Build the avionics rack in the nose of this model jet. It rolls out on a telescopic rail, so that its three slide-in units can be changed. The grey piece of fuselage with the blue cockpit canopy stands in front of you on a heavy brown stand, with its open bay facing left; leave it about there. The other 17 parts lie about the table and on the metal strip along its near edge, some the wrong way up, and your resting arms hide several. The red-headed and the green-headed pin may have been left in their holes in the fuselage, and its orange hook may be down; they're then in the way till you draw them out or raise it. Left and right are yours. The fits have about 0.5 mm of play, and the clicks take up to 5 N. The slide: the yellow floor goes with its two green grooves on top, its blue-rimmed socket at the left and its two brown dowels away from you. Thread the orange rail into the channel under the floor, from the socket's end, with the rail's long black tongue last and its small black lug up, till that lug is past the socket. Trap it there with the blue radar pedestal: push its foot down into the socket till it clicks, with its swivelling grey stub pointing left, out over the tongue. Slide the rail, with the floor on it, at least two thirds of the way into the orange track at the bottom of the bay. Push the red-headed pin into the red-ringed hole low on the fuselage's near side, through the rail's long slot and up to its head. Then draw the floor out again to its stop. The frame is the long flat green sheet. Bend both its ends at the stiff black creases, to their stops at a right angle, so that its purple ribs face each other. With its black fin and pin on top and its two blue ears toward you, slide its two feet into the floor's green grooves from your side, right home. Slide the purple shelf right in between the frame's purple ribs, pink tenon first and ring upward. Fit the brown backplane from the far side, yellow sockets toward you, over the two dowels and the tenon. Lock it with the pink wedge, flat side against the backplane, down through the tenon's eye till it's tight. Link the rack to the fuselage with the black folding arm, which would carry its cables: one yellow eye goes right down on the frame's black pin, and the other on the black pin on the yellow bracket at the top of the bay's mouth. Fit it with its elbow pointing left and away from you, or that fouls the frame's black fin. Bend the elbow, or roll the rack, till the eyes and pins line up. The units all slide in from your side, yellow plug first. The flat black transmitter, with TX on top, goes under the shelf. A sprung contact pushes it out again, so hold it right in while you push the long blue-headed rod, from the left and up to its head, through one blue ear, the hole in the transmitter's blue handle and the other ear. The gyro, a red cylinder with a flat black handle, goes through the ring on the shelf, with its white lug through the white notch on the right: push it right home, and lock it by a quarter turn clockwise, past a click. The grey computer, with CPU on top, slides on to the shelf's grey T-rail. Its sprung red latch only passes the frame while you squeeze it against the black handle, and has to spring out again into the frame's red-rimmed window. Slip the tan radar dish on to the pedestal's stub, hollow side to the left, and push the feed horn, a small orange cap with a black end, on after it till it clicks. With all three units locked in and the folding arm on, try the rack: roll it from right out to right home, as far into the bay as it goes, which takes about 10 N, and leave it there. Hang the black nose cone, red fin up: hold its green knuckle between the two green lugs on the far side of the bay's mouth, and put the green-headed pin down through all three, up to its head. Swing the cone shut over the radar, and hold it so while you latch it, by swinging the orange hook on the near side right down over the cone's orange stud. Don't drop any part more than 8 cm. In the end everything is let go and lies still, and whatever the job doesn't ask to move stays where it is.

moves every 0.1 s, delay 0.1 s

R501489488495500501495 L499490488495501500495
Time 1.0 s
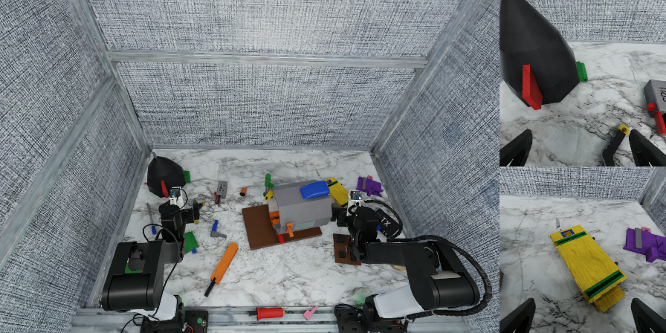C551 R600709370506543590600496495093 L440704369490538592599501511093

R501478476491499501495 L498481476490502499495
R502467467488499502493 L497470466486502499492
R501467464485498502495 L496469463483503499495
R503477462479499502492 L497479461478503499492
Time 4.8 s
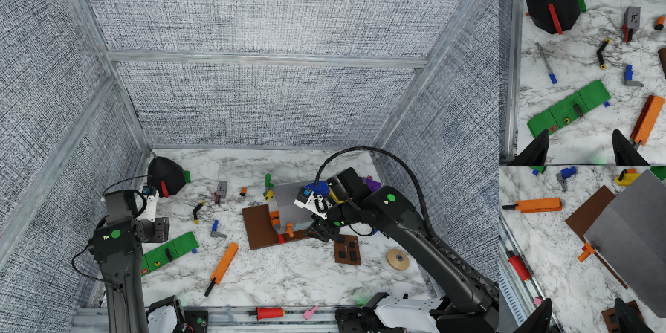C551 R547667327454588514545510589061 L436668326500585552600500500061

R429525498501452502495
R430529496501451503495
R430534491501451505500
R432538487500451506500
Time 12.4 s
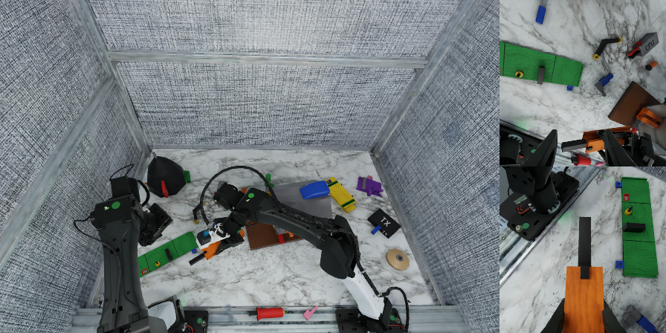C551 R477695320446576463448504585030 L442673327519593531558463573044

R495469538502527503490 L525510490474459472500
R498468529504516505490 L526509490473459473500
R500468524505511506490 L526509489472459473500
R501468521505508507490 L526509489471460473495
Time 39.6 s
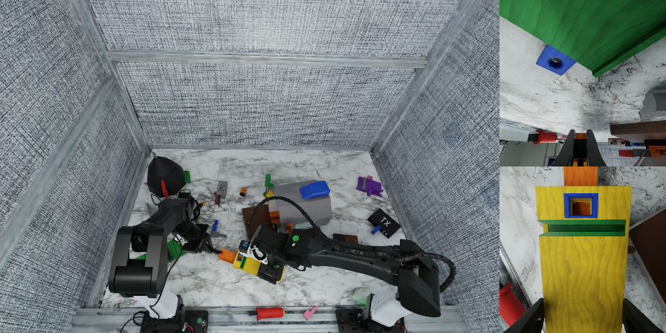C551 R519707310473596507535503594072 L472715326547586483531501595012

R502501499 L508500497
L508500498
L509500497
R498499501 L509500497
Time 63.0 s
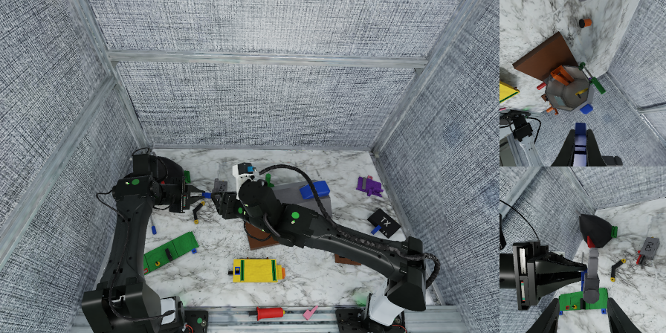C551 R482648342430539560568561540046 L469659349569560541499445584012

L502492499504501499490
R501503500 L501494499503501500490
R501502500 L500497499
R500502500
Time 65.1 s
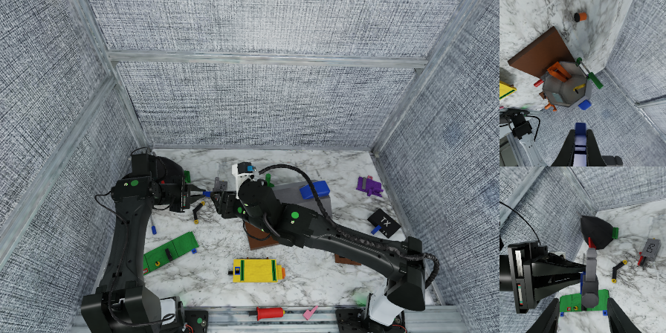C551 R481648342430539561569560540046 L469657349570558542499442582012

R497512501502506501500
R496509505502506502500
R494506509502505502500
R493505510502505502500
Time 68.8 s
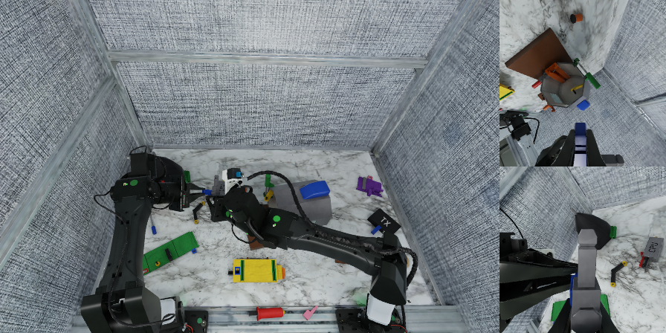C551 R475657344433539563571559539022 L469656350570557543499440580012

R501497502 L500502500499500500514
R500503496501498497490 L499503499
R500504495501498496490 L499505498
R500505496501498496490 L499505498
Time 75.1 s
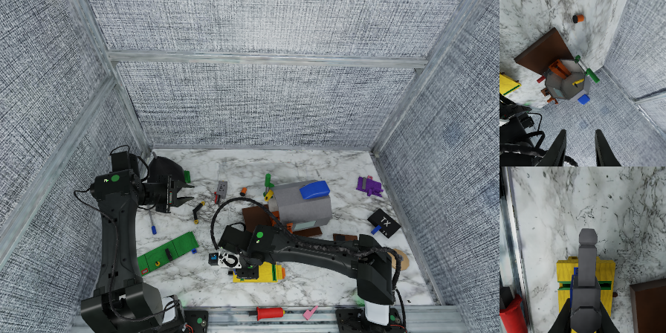C551 R500705308478598502501498600021 L462651345570557543499441581028

R502497501
R501497501
R500498501
hold
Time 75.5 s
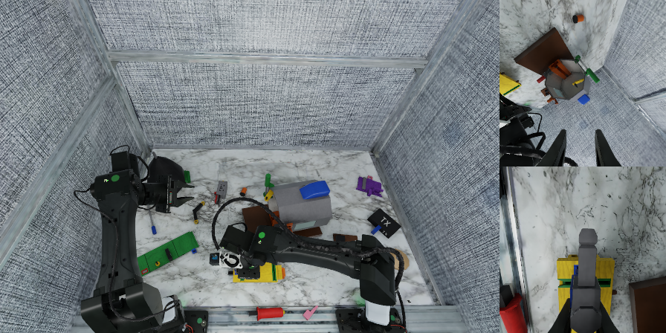C551 R501705307478597502500498600021 L462651345570557543499441581028

hold
hold
R500500501
R501499501
R501499501
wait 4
R500501501
R501501501500501500490
hold
hold
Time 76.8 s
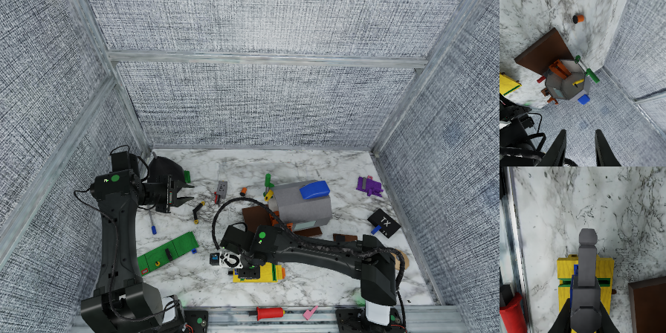C551 R501705307477597502500498600021 L462651345570557543499441581028

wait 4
R500501502
R500503502
R500504502
R501504501
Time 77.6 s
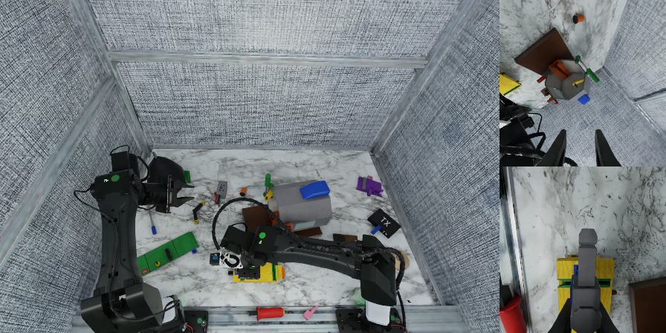C551 R501705308477597502500498600021 L462651345570557543499441581028

R500504501
R500504501
R500504501
R501504501
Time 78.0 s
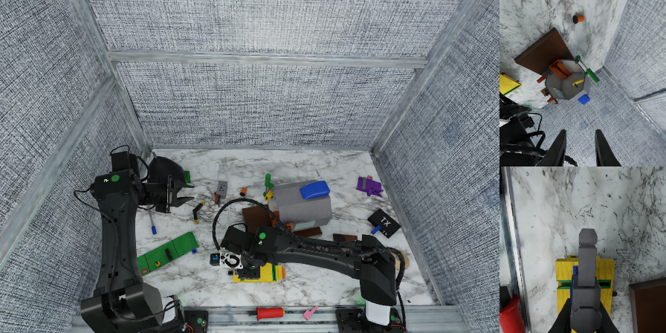C551 R501706308477597503500497600021 L462651345570557543499441581028

R501505501
R501505501
R501506500
R501508500
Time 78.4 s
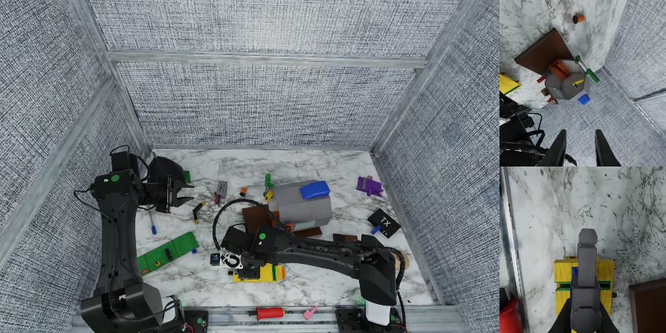C551 R501706308477597503500497600021 L462651345570557543499441581028

R501507500
R501505500
R501504500
R501504500
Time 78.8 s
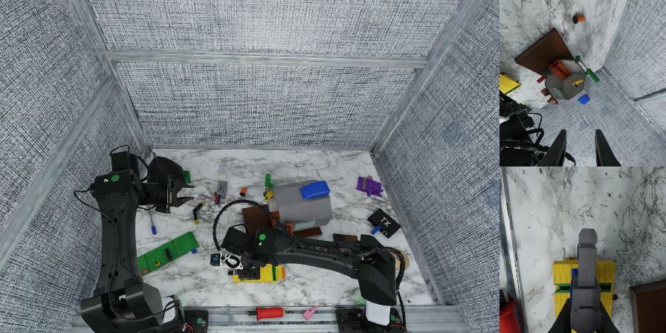C551 R501707308477597503500497600021 L462651345570557543499441581028

R501504500
R501504500
R501503500
R501503500
R501503500
R501503500
R501503500
R501503500
R501503500
R501503500
R501503500
R501503500
R501503500
R501503500
R501503500
R501502500
R501503500
R500502500
R501502500
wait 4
R501503499
R500505499
R500507499
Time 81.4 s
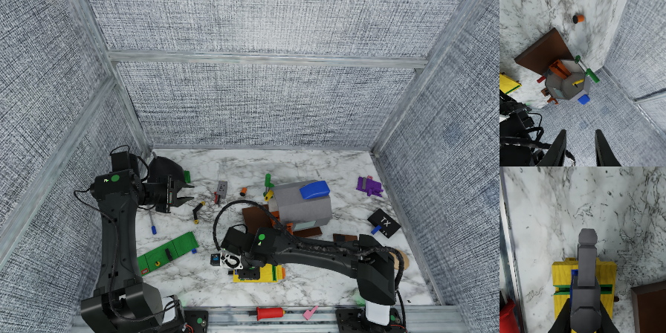C551 R501708308477597503501497600021 L462651345570557543499441581028

R501508499500500499490
R501509498
R501507498
R502507498499500498490
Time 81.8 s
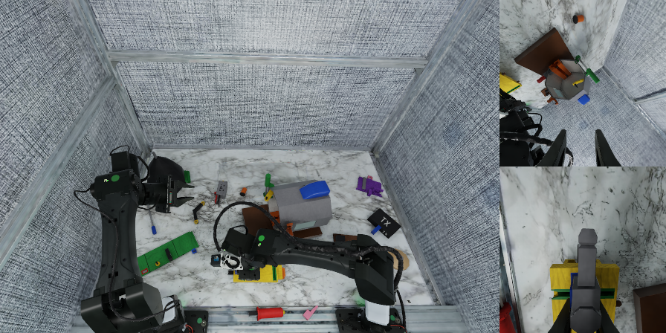C551 R501711308477597503501497600021 L462651345570557543499441581028

R503506497
R504508497499500497490
R506510496498500496490
R507512496498500495490
R508514495498500494490
R510516495498500494490
R512517494497500493490
R513519493497499492490
R514521493497499491490
R516523493497499490490
R517525492496499490490
R500500500500500500490
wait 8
R501501499500500499517
R501501499500500499517
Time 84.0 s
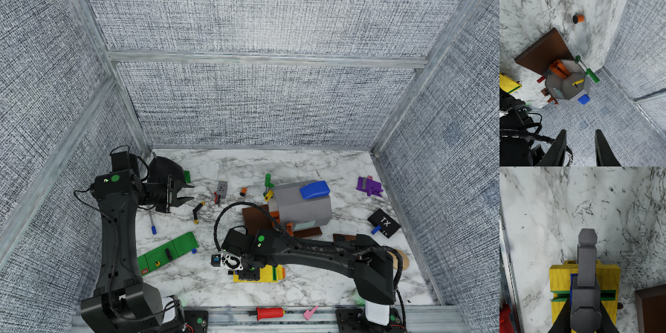C551 R501711308477597503502498600022 L462651345570557543499441581028

R501501499500500499515
hold
R499498500
R499498500
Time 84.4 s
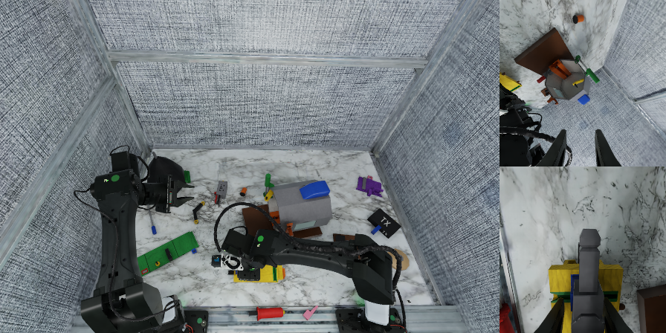C551 R502712308479598502502498600037 L462651345570557543499441581028

R501488499
R503479499
R505469498
R503459499501500503500
R500461501502500505500
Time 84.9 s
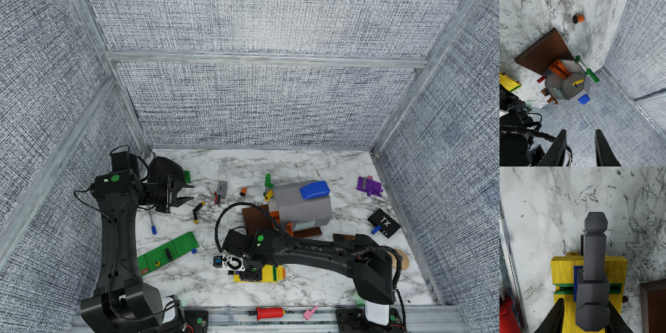C551 R504711307482598501502499600037 L462651345570557543499441581028

R498467501502500505500
R498476501502500505500
R497482502501500504500
R496482502502500505500
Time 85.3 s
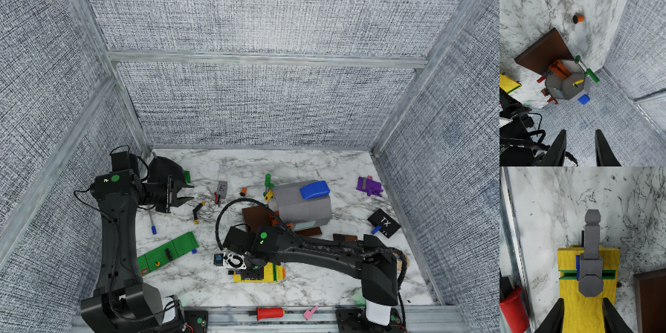C551 R505706307482598501502499600037 L462651345570557543499441581028

R495482502502500505500
R495483502502500505500
R495486502501500504500
R497493502
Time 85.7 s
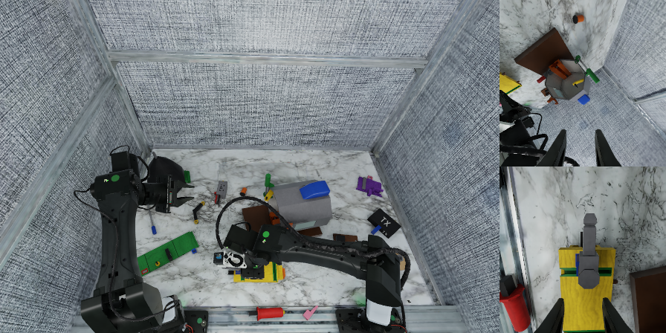C551 R504703307479598502502498600037 L462651345570557543499441581028

hold
R501503500
R501503500
R501503499
R501503500
R501503500
R501503500
R501503500
R501503499
R501503499
R501502499
R500502499
R500502499
R501502499
R501502499
R500502499
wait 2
R507498501500509510500
R513495502500519521500
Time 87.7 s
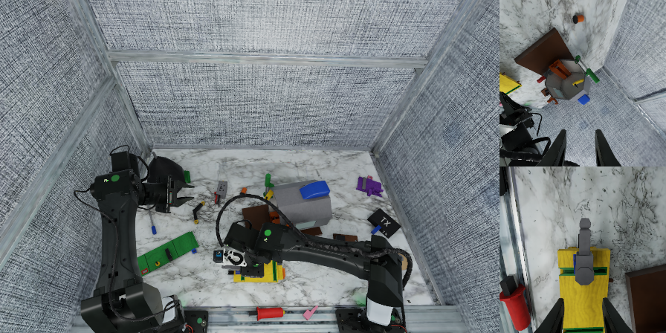C551 R504702308477597503503498600037 L462651345570557543499441581028

R517486505500528531500
R505470511501533542500
R493463515502535547500
R492466516502536548500
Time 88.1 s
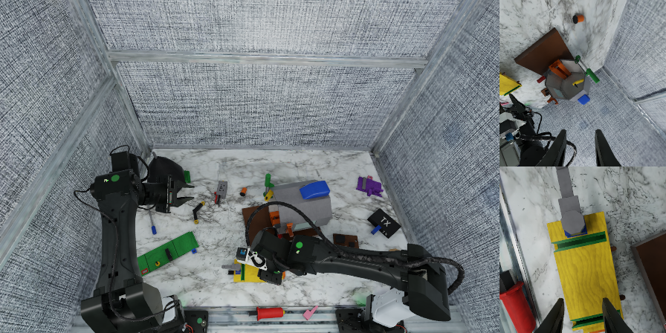C551 R516704306461591510527501596037 L462651345570557543499441581028

R493467516501536547500
R496465518501537547500
R496460519502537548500
R498457520503538549500
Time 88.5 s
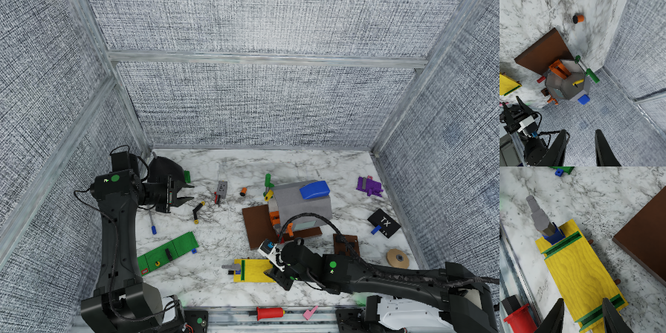C551 R522703308438573528556516582037 L462651345570557543499441581028

R500455518503538550500
R504453519503539550500
R508452520503540551500
R512451521503541552500
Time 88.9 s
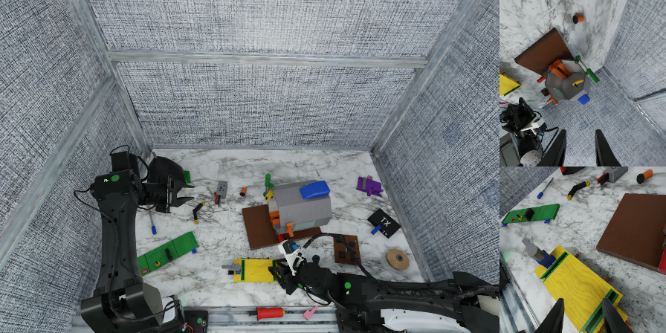C551 R525701309430550552571536561037 L462651345570557543499441581028

R520463527505543548500
R527476533506545543500
R530503541507539525500
R529519544508532511500
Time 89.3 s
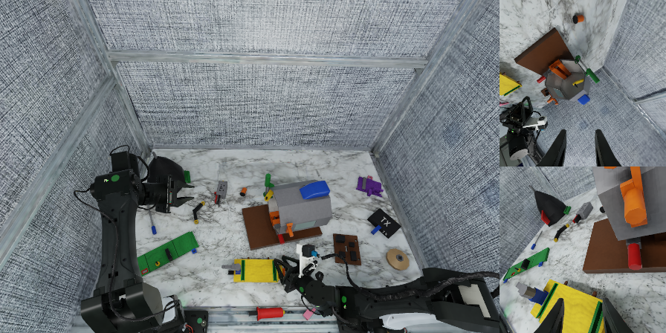C551 R530701315443528577576554536037 L462651345570557543499441581028

R521519539507523505500
R515514533507517502500
R505495520507510507500
R498484512506506509500
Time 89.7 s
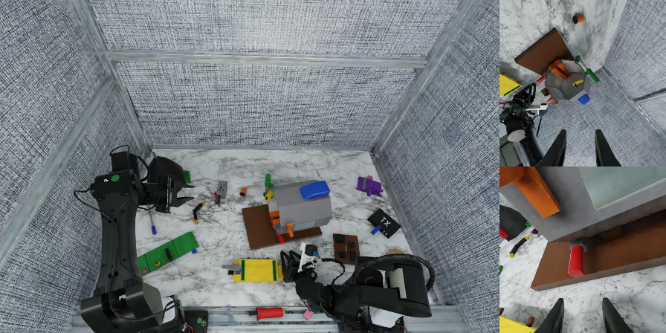C551 R538715326464529588586546520037 L462651345570557543499441581028

R494479507506504510500
R495482506505503508500
R496484506504503507500
R496485505504503506500
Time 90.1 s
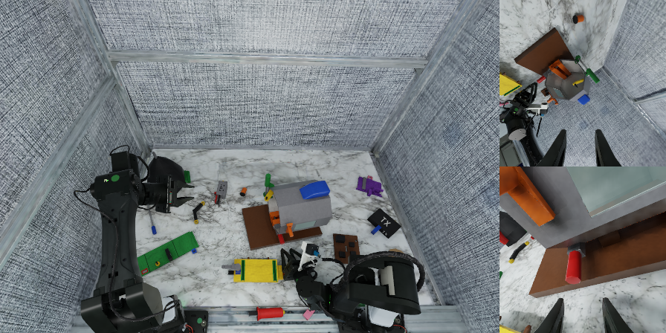C551 R538714327464526590585549520037 L462651345570557543499441581028

R497488505503503505500
R499491503502502503500
R500495502
R500498501
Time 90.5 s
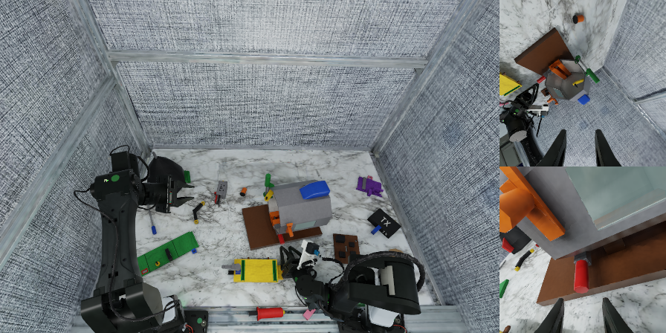C551 R537711328465522591583552519037 L462651345570557543499441581028

hold
hold
hold
R498501504
R497502508
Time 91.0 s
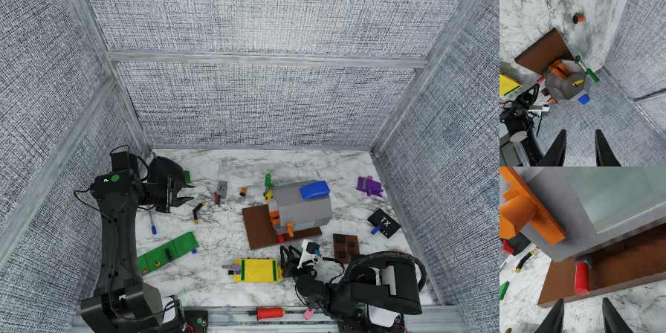C551 R537710329466521592583552519037 L462651345570557543499441581028

R495503511500500500500
R493506510
R493508505499497499500
R493508504499497499500
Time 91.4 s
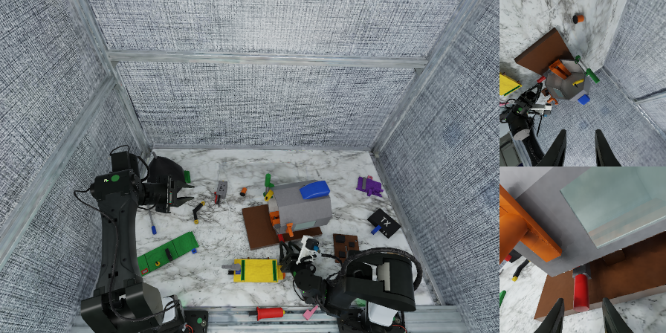C551 R537710332469520593583553517037 L462651345570557543499441581028

R493507504499496500500
R492507506498497499500
R493507506498496499500
R492507505498496499500
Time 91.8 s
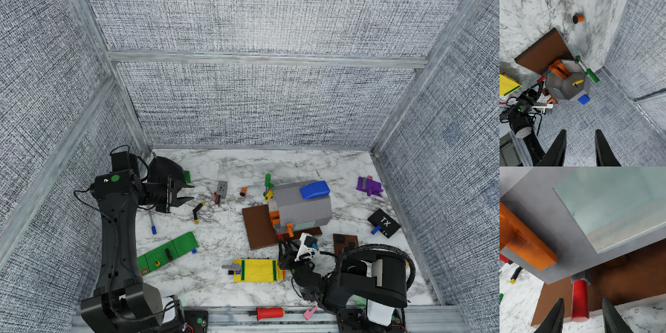C551 R536710335469519593582554517037 L462651345570557543499441581028

R493510505498496498500
R493510502498496498500
R494508500498496499500
R495506498499496499495
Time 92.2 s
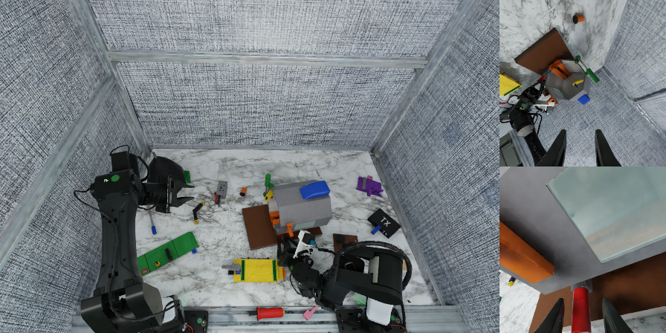C551 R535711337469520593583553517037 L462651345570557543499441581028

R496506498499497499495
R496507498499497499490
R496507498498497499490
R497506498498497499490
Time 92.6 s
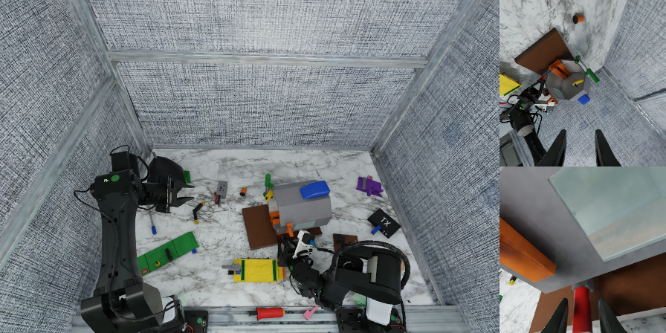C551 R535711337468520592583553517028 L462651345570557543499441581028

R497503498499498500490
R499502499499499499490
R500502499500500499491
R500502499500500499492
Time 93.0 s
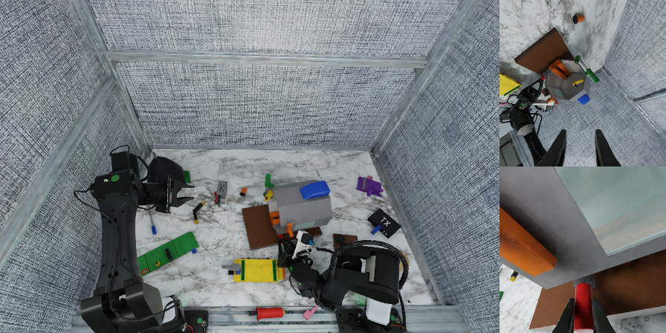C551 R534712337466521592583553519017 L462651345570557543499441581028

R500502500500500499495
R500502499500500499495
R500501499500500499505
R500501499
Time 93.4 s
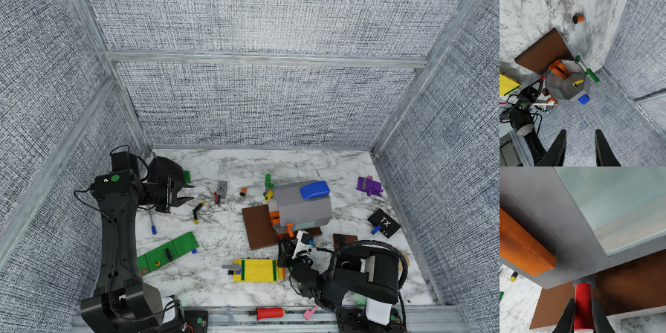C551 R534712337466521592582553519017 L462651345570557543499441581028

R501501500
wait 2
R501503497499499499500
R501505495499498498500
R502505492499499498500
R504505491
R504505490499499497500
R505505488
R505505486
R505505486
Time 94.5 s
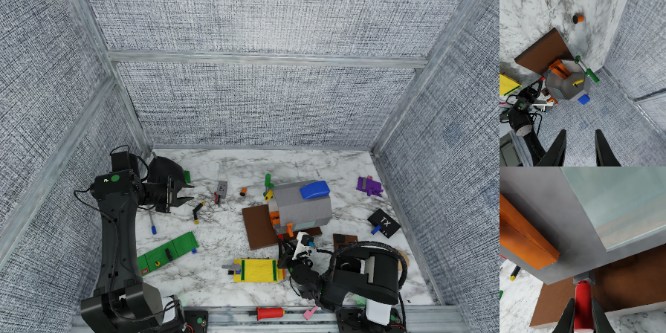C551 R535712335466520592583552519017 L462651345570557543499441581028

R505504486
R505504486
R505504487
R505504488
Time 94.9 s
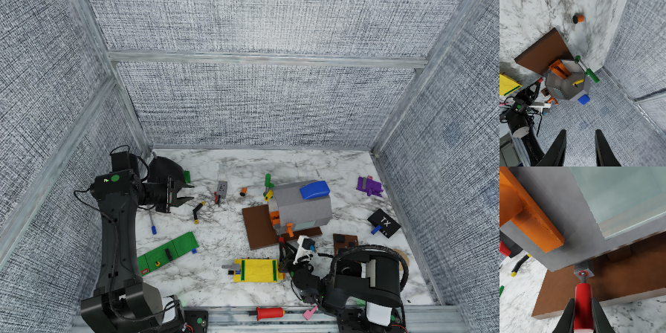C551 R535712332466520592584551519017 L462651345570557543499441581028

R505503487498499500500
R505503488
R505503488
R505503488
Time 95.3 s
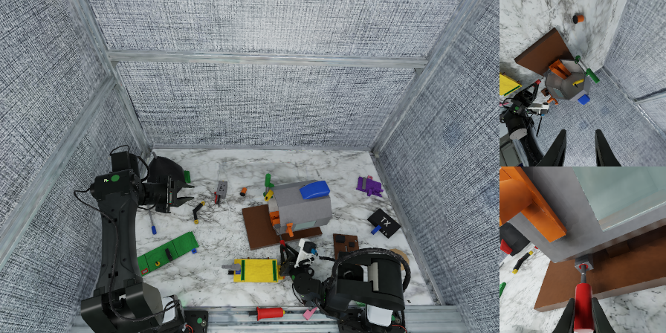C551 R536712330466520592584551520017 L462651345570557543499441581028

R505503488
R505503488
R505503488
R505502489498500501500
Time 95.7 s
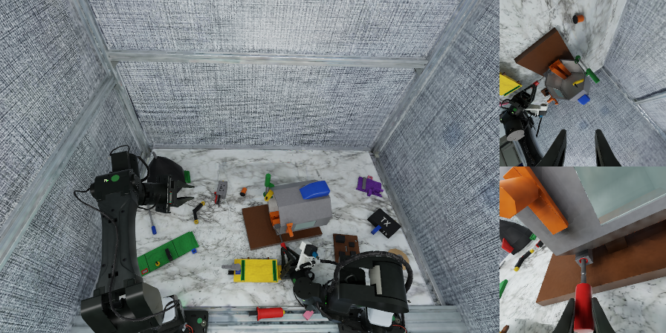C551 R536712327466520592584551520017 L462651345570557543499441581028

R505502488
R505502488
R505502489
R505502489
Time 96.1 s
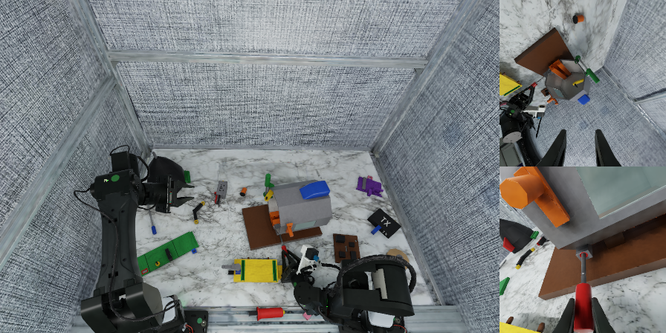C551 R537712325466520592584551519017 L462651345570557543499441581028

R505502489
R505502489
R505501489
R505501489
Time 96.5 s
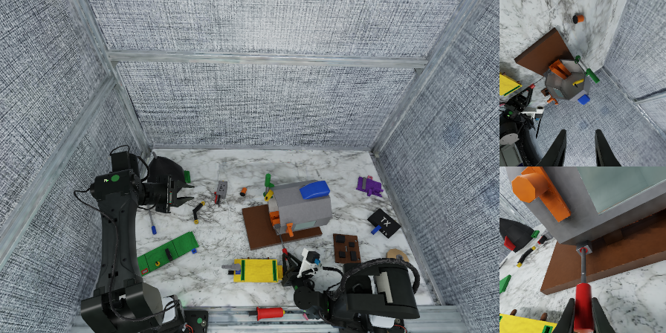C551 R537712322466520592584551519017 L462651345570557543499441581028

R506501489
R505501489
R505501489
R505501490
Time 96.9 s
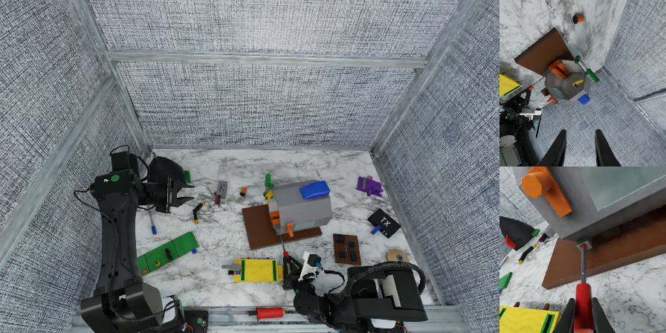C551 R538712319466521592584551519017 L462651345570557543499441581028

R505501490
R506500490
R506500490
R506500490
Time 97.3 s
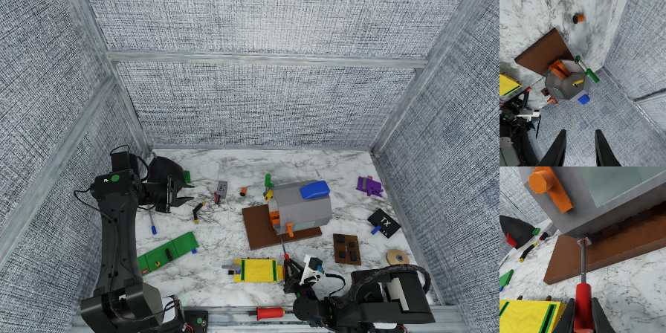C551 R538712317466521592584551519017 L462651345570557543499441581028

R506500490
R506500491
R508499493500503502500
R509497494501504502500
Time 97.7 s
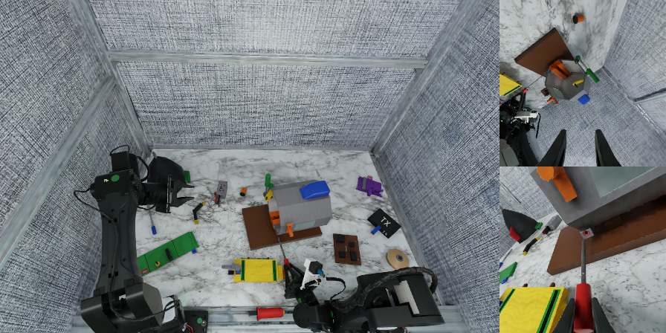C551 R538713313463523590584551521017 L462651345570557543499441581028

R509495495501505503500
R507494498502505504500
R507494501502505503500
R507494502502504503500
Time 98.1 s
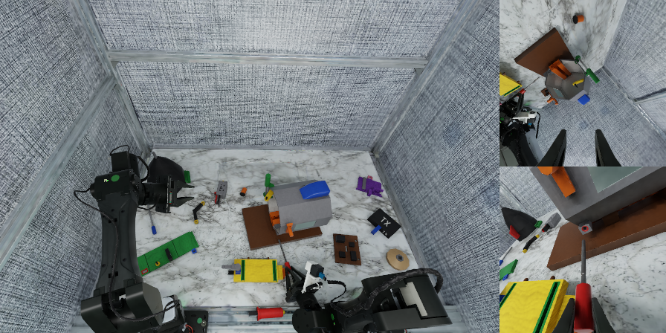C551 R539714311464524590584551520017 L462651345570557543499441581028

R506494502502504502500
R505494501502504503500
R504494501502503502500
R502496501501502502500
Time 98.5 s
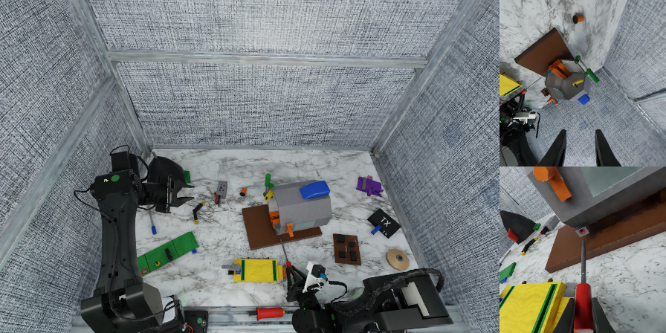C551 R540713312466522591584552519017 L462651345570557543499441581028

R501497501
hold
hold
R500500500500500500490
